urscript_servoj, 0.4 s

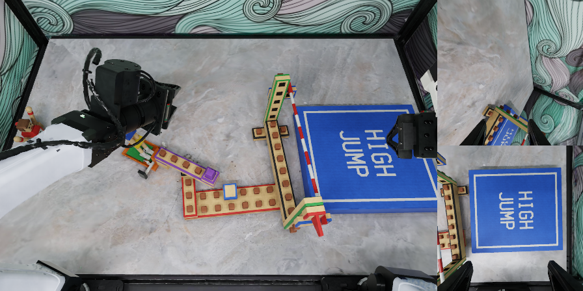R joints -6 68 77 -76 -2 -6, 244 -329 256, 42 0 -91, -1 -100 0, 82. L joints -23 88 53 -1 7 -88, 396 109 165, 68 -45 -58, 52 -25 81, 46. Camera -3 7 717, 45 0 -89, 0 -100 0
servoj([-0.1092, 1.1810, 1.3422, -1.3223, -0.0382, -0.1069]) # right
rq_move(32) # right
servoj([-0.3938, 1.5397, 0.9305, -0.0257, 0.1267, -1.5405]) # left
rq_move(130) # left

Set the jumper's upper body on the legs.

servoj([-0.2691, 1.5716, 1.0856, -0.3175, 0.1196, -1.4713]) # left
